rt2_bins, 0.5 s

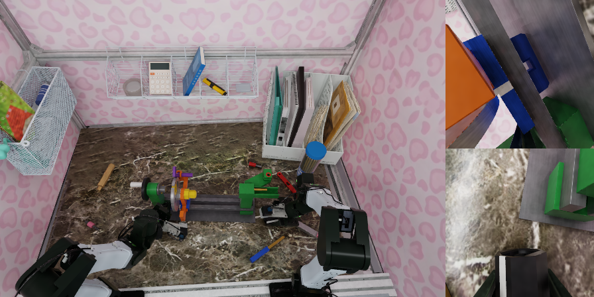R 249 -249 24, 5 55 -83, 99 7 10, 46. L 309 140 59, 84 -27 -47, -29 51 -81, 0. Camera -88 -45 979, 57 -3 -82, -5 -100 0

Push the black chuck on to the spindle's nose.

0 128 128 128 128 128 128 249 128 122 129 129 128 130 255
